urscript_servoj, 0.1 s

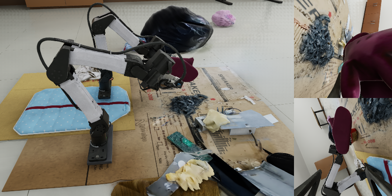R joints 1 66 50 -26 -62 69, 275 -65 275, 33 90 -30, -36 -17 -92, 91. L joints 5 86 41 9 45 -60, 382 133 160, 63 -65 -42, 26 -33 91, 10. Camera 132 -910 687, 9 84 -54, 99 -10 0
servoj([0.0140, 1.1467, 0.8794, -0.4515, -1.0854, 1.1988]) # right
rq_move(1) # right
servoj([0.0814, 1.5027, 0.7156, 0.1496, 0.7847, -1.0453]) # left
rq_move(227) # left

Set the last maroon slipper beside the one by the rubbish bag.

servoj([-0.0316, 1.0981, 0.8304, -0.4935, -1.0456, 1.1823]) # right
rq_move(0) # right
rq_move(255) # left
